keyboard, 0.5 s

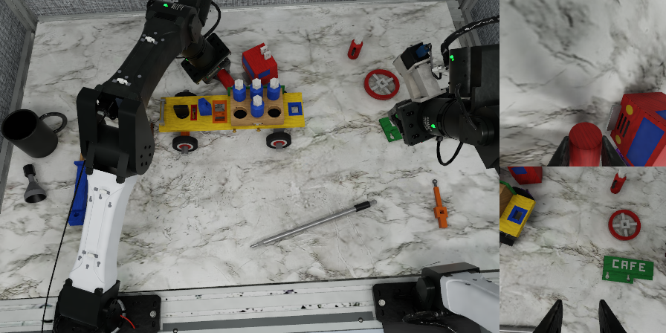R 265 598 349, -21 81 55, 92 -3 39, 32. L -75 748 544, 35 92 18, 76 -39 53, 27. Camera 790, -1 93 38, 100 1 0

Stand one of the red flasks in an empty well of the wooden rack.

R> a46 r4 w28 i5 e6 j2 L> a26 r12 w11 k2 q6 l4 x27
